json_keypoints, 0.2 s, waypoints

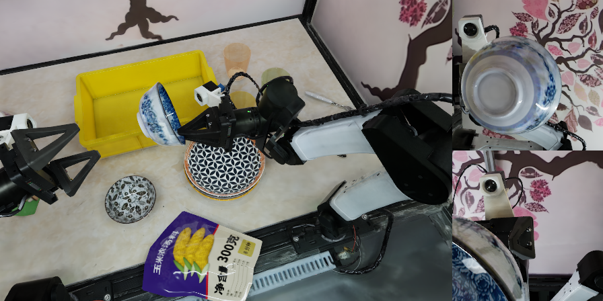R 211 -28 234, 3 99 10, -8 10 -99, 4. L 180 137 312, 37 -93 1, -3 0 100, 75. Camera -112 -12 711, 48 -15 -87, -29 -96 0
{"right": {"points": [207.1, -147.6, 222.6, 212.0, -29.4, 246.1, 210.2, -27.0, 222.1]}, "left": {"points": [135.4, 248.6, 311.2, 178.5, 137.0, 359.9, 181.2, 137.2, 264.7]}}

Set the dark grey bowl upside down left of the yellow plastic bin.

{"right": {"points": [208.3, -147.1, 234.1, 211.4, -29.4, 259.7, 211.3, -26.8, 239.7]}, "left": {"points": [141.1, 247.9, 305.8, 182.9, 135.9, 355.2, 185.7, 135.9, 258.9]}}
